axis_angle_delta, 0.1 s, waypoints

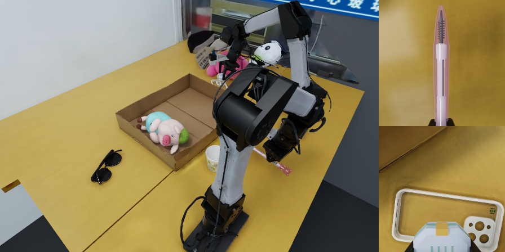R 404 -328 78, 21 30 -93, 82 -58 0, 44. L -23 33 81, 19 -7 -98, -18 -98 3, 10. Camera -134 586 651, 48 -58 -66, -77 -64 1

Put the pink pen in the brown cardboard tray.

right position: 0.0 0.0 0.0; rotation: -0.04 0.67 0.74 0.1; gripper: 3.7
left position: 0.8 1.0 1.1; rotation: 0.83 -0.22 -0.52 3.1; gripper: 0.3
